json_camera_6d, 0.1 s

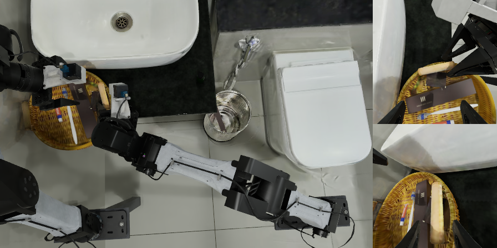R -218 -50 773, -52 -61 59, 82 -16 55, 43. L -282 -89 710, 52 7 85, 8 99 -13, 72. Camera 837, 0 -18 -98
{"right": {"position": [-0.218, -0.050, 0.773], "rotation": [0.240, -0.774, -0.586, 0.819, -0.163, 0.551], "gripper": 0.043}, "left": {"position": [-0.282, -0.089, 0.710], "rotation": [0.849, -0.139, -0.511, 0.081, 0.988, -0.133], "gripper": 0.072}}

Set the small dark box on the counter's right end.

{"right": {"position": [-0.218, -0.052, 0.776], "rotation": [0.240, -0.775, -0.585, 0.819, -0.162, 0.551], "gripper": 0.037}, "left": {"position": [-0.277, -0.082, 0.746], "rotation": [0.798, -0.158, -0.582, 0.089, 0.985, -0.145], "gripper": 0.072}}
